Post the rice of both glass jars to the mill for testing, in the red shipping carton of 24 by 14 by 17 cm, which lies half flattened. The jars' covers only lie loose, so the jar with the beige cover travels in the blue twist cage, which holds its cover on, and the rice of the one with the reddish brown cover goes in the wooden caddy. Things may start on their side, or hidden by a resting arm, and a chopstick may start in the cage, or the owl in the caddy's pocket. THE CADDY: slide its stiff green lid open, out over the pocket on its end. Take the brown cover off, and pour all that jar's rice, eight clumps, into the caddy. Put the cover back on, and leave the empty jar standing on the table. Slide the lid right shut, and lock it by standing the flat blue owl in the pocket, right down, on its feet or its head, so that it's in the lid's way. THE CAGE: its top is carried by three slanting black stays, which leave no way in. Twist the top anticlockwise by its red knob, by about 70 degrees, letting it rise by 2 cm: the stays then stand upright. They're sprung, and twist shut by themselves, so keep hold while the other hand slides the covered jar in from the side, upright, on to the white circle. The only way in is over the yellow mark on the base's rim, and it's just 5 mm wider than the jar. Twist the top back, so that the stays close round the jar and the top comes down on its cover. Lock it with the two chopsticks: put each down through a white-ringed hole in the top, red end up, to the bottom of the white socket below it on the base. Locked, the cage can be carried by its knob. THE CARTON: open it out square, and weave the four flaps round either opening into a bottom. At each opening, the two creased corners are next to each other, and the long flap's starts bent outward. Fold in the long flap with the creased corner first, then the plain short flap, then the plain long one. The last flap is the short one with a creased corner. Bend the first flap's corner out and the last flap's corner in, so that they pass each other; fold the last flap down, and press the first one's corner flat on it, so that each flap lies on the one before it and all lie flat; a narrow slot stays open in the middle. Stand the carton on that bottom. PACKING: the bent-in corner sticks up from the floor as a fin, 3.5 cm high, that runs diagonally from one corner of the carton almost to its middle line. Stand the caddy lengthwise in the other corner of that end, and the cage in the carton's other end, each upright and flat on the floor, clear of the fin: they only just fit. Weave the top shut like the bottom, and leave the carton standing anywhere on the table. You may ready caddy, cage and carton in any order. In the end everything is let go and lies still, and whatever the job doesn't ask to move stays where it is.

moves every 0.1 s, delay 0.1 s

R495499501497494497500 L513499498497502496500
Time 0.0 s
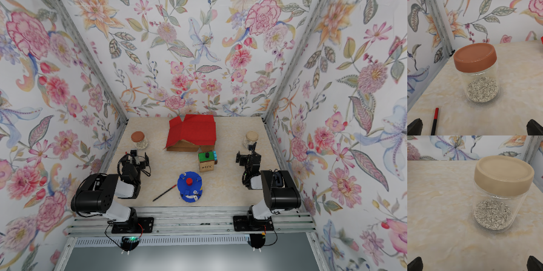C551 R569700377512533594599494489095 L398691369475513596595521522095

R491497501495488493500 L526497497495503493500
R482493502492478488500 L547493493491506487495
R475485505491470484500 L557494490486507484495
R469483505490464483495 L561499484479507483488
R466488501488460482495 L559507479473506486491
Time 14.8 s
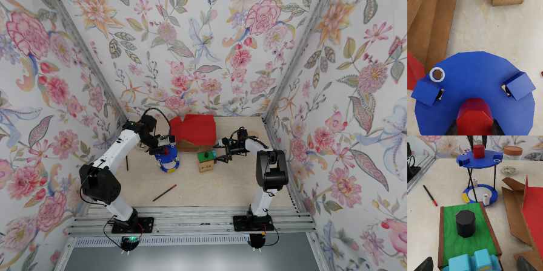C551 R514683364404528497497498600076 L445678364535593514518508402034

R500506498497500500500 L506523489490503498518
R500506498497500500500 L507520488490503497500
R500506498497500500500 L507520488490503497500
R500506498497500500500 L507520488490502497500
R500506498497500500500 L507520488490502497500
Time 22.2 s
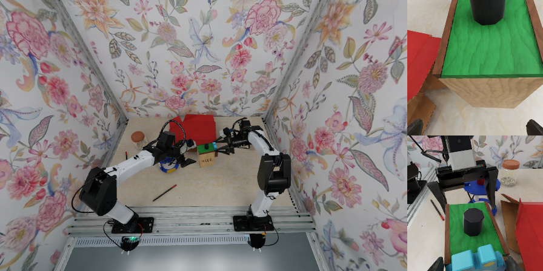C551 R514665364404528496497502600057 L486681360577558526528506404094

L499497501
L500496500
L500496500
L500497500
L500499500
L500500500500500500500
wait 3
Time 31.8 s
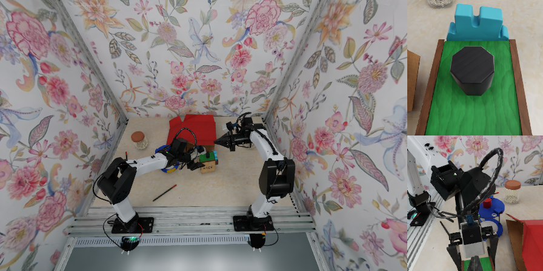C551 R513650360401516495497508600000 L500694358580557517521499402067

R501514504503500496500
R501521505502501495500
R501524507502501494500
R502525507503501494500
R502527508503500494500
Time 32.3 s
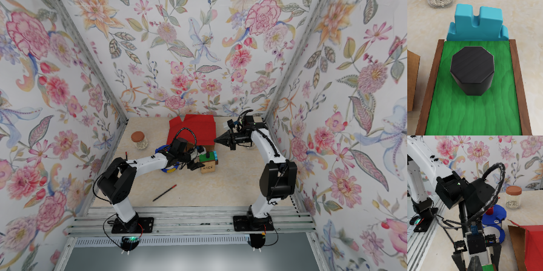C551 R512646359401514495496509600000 L500694358580557517521499402067

R502528508503500494500
R502528509503500494500
R502528510504501494500
R502528510504501494500
R502529510504501494500
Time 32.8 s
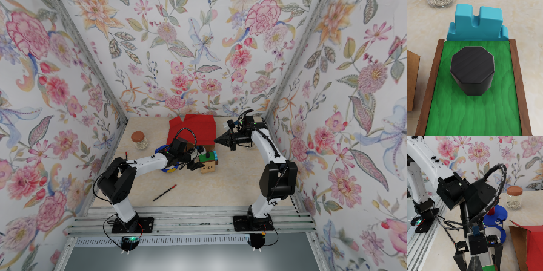C551 R512646359401513495496510599000 L500694358580557517521499402067

R502529509504500494500
R502529509503500494500
R502529509503500494500
R502529510504501494500
R500500500500500500500
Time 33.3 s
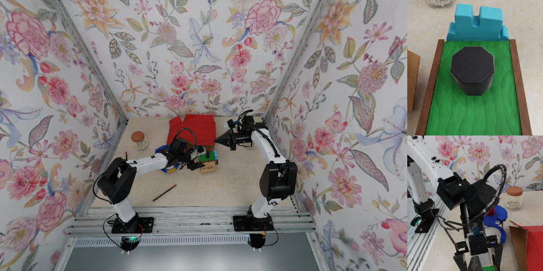C551 R512646359401513495496510599000 L500694358580557517521499402067

hold
R500503501
R501513505502500497500
R501522508502501495500
R501525510502501494500 L499501501
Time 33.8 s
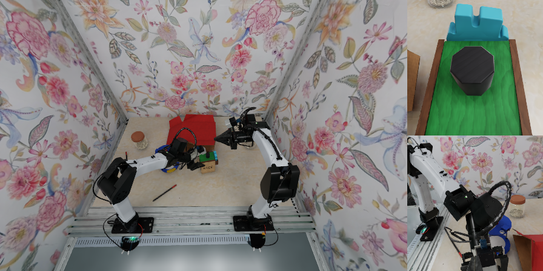C551 R512639356400508494495511599000 L500694358580557517521499402067

R501527511503501494500 L498501501499499501500
R501527510503501494500 L498502501
R501527511503501494500 L498502500
R501528511503501494500 L498502500
R501528511503501494500 L498502500
R501528511503501494500 L498502500
R501528511503501494500 L498502500
R501528511503501494500 L498502500
R501527510502501494500 L498501500
R501525510502501494500 L498501500
